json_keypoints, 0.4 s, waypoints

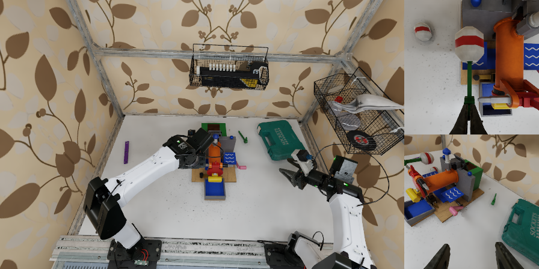R 271 -277 223, 68 61 -41, 71 -69 14, 54. L 296 88 195, 46 -6 -89, 2 -100 8, 5. Camera -128 51 879, 64 1 -77, 3 -100 1
{"right": {"points": [189.3, -350.0, 272.8, 244.2, -251.0, 218.3, 296.9, -302.6, 228.4]}, "left": {"points": [241.2, 94.8, 301.3, 296.1, 75.2, 195.7, 295.5, 100.1, 193.7]}}

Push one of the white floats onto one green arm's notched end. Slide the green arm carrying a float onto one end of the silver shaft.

{"right": {"points": [187.5, -373.2, 264.2, 247.3, -274.3, 214.9, 295.5, -331.4, 215.3]}, "left": {"points": [240.3, 87.7, 290.9, 298.6, 78.3, 185.9, 298.2, 98.3, 185.8]}}
